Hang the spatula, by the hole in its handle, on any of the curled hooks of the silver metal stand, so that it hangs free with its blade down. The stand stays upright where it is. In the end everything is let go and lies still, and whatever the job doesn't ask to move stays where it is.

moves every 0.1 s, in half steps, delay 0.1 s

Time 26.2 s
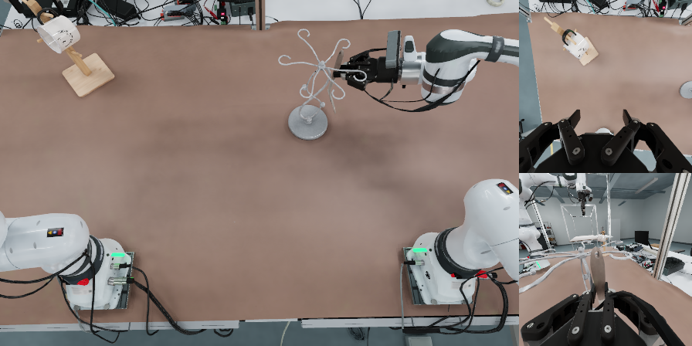C569 R552694408406528521522502598021e691637322 L367633403496600494600504509089e369586291

R497510530
R496510528
R496508520
R496508516
R496508511
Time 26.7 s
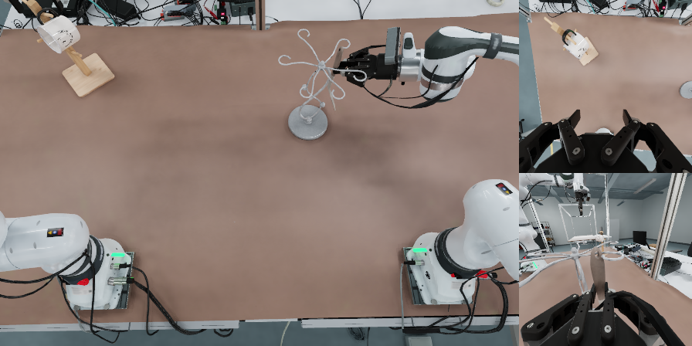C569 R552694411406528522523502597021e690638323 L367633403496600494600504509089e369586291

R497508510
R497508510
R497508510
R499508506
R501506503
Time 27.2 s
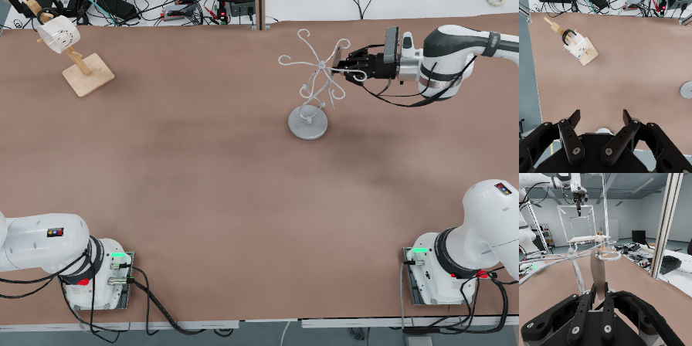C569 R551694412406527522524504597021e690638324 L367633403496600494600504509089e369586291

R504504500
R505504498
R505504498
R504504497
R504502497
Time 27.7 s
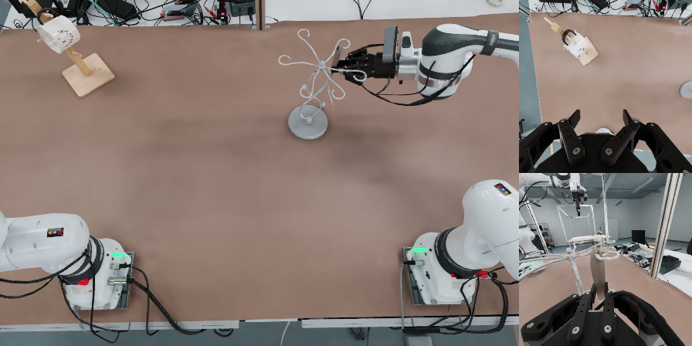C569 R551695413407528522524504597021e689637325 L367633403496600494600504509089e369586291

R502502496
hold
hold
hold
hold
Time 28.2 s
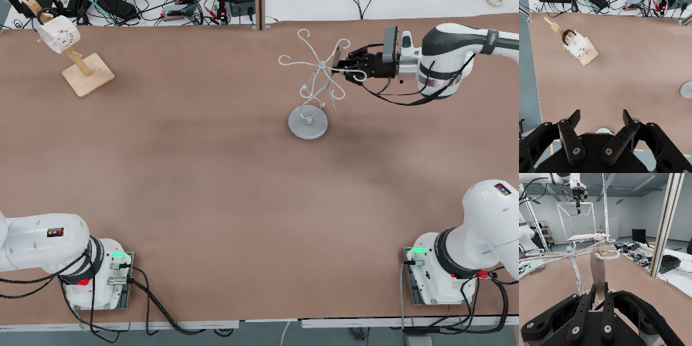C569 R552695412407529522524503597021e688636325 L367633403496600494600504509089e369586291

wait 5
R501498498
hold
R503498499
R504498500
R504498500
R507498499
R509498500
R509498500
R511498501
R512498500
R512500500
R512500500
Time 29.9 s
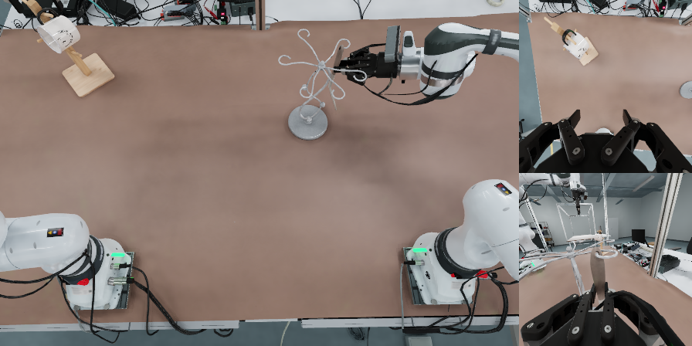C569 R553695413407529522524504597021e689636324 L367633403496600494600504509089e369586291

R510500499
R510500499
R510500499
R513500498
R512502500
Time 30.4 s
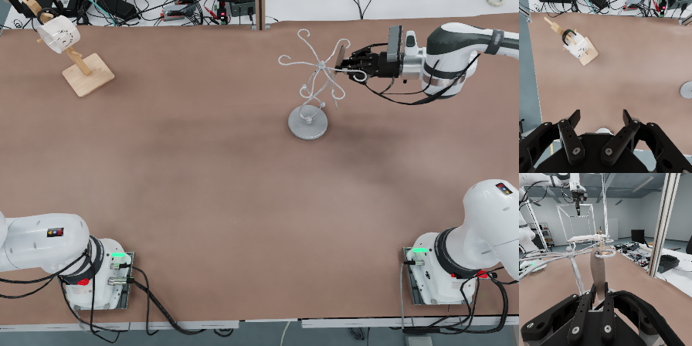C569 R554695413407528522524504597021e690636323 L367633403496600494600504509089e369586291

R512502500
R513502501
R514502503
R512502502
R510502503
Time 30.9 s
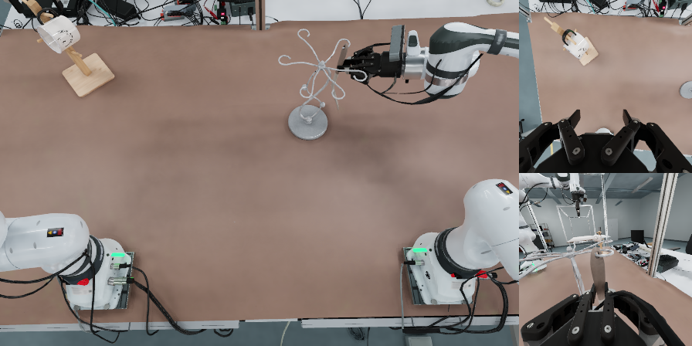C569 R556694413406528522524504597021e690636322 L367633403496600494600504509089e369586291

R506504501
R506504501
R506504501
R506504501
R506504501
R504504502
R504504502
R504502502
hold
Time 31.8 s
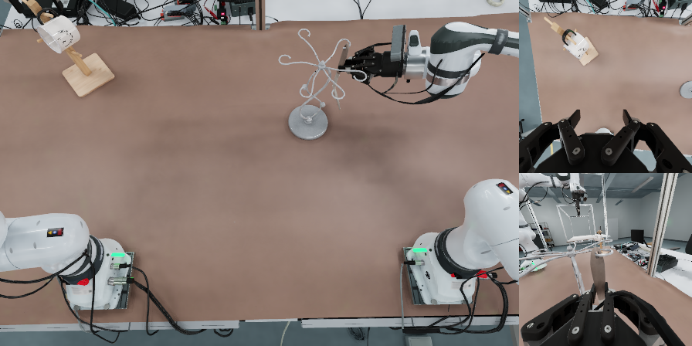C569 R557695413407529522524503597021e690635321 L367633403496600494600504509089e369586291

hold
hold
hold
hold
hold
hold
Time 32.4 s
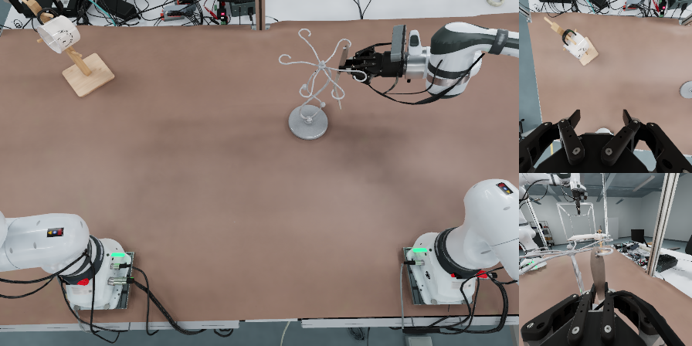C569 R557695413407529522524503597021e690634321 L367633403496600494600504509089e369586291

R497498501499500502530
R497498501499500502530
R499498502499500502530
R499498502502500501520
R499498502502500501508
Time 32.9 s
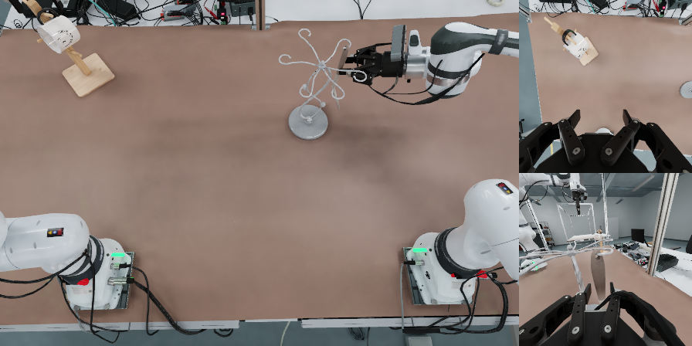C569 R557695413407529522524504597047e690634321 L367633403496600494600504509089e369586291

hold
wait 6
R507498499
R518498496
R542498491
R563500485
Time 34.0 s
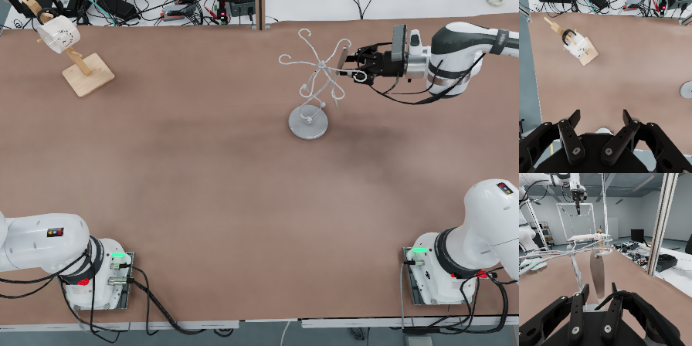C569 R558695414407529522524503597051e691634320 L367633403496600494600504509089e369586291

R580500476
R582504468
R574508465
R551510466
R537510470501498494500
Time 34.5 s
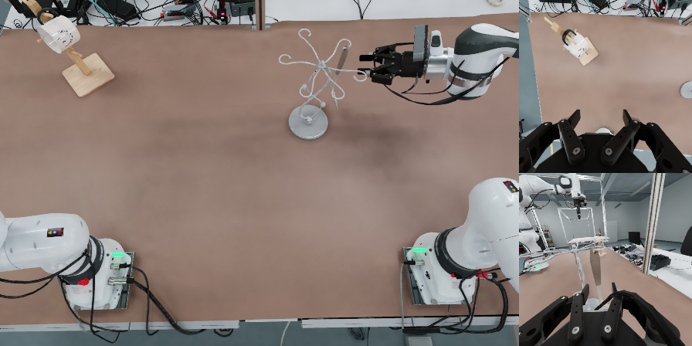C569 R572693413406526523525504597051e697634311 L367633403496600494600504509089e369586291

R527512472499496493500
R523512474500496491500
R522512476500496491500
R522514476500498491500
R522514476500498491500
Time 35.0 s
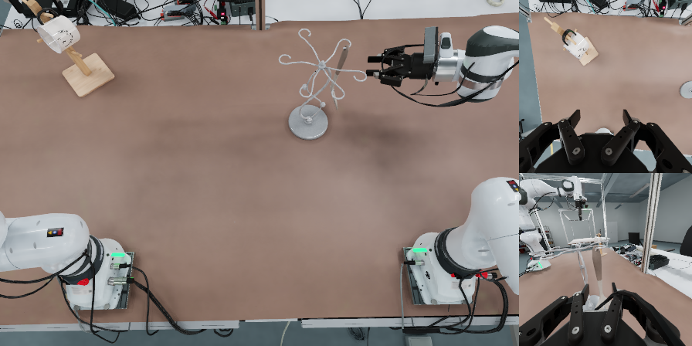C569 R577693411406525523524504597051e699633306 L367633403496600494600504509089e369586291

R522514476499498493500
R522512476499498493500
R516512479499498493500
R511514481500498491500
R503514481500498491500
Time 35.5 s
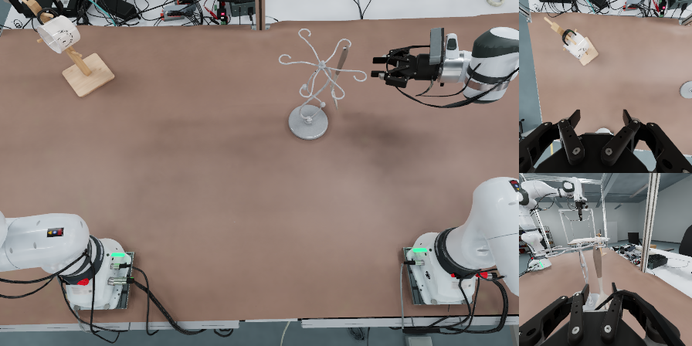C569 R581693410406525523525504597051e700633303 L367633403496600494600504509089e369586291

R501514482500498491500
R501512482499498493500
R502512483499498493500
R503510486499498493500
R503508490501498494500
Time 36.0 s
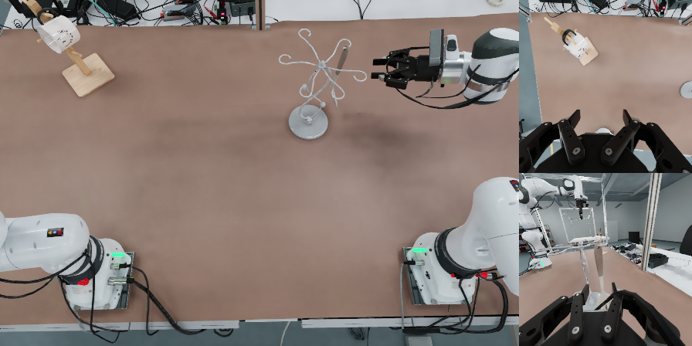C569 R581694409406526522524504597051e699632303 L367633403496600494600504509089e369586291

R501504494
hold
hold
R499496502
R501496503
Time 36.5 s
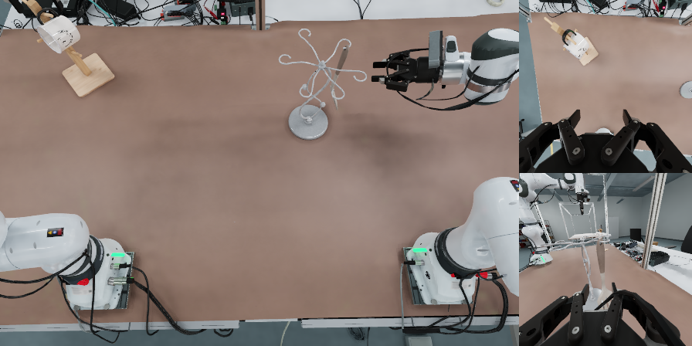C569 R581695407407530521523503597051e698629302 L367633403496600494600504509089e369586291

R501496503
R500496504
R498496504
R498496504
R498496504
R498496504
R498496504
R498496504
R498496504
R498496504
R498496504
R498496504
R498496504
R498496504
R498498504
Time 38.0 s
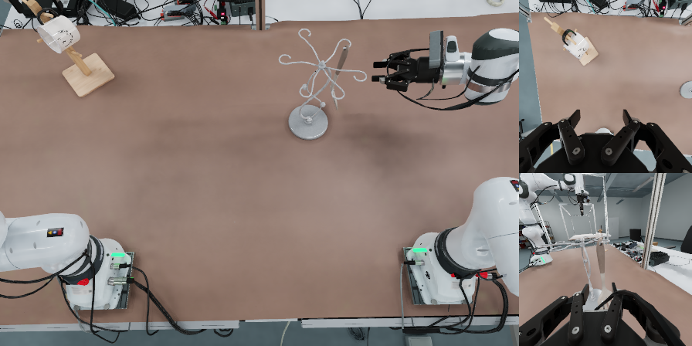C569 R581695407407529521523503597051e698629302 L367633403496600494600504509089e369586291

hold
hold
hold
hold
hold
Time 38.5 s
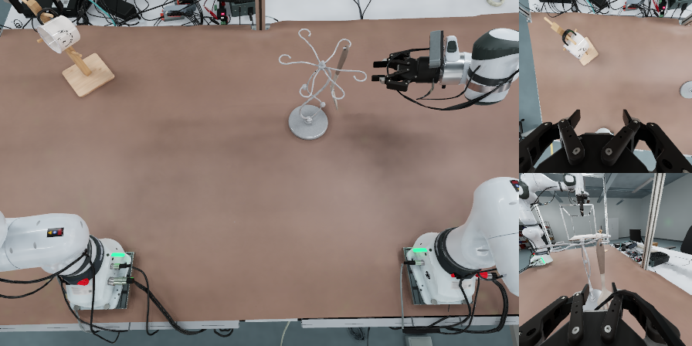C569 R581695407407529521523503597051e698629302 L367633403496600494600504509089e369586291

done
